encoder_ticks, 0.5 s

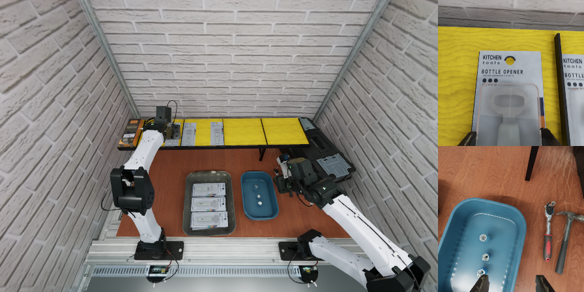R joints 26 54 50 -47 7 7, 248 -208 197, 61 16 -78, 27 -96 1, 42. L joints -3 103 94 -40 -5 -6, 494 296 221, 65 5 -75, 7 -100 -1, 49. Camera -124 61 886, 63 -1 -78, 0 -100 1
2340,2657,2616,1509,2127,2132,42,2015,3226,3123,1594,1991,1978,49

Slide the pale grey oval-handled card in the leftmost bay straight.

2340,2657,2616,1509,2127,2132,42,2002,3233,3142,1578,2003,1974,46
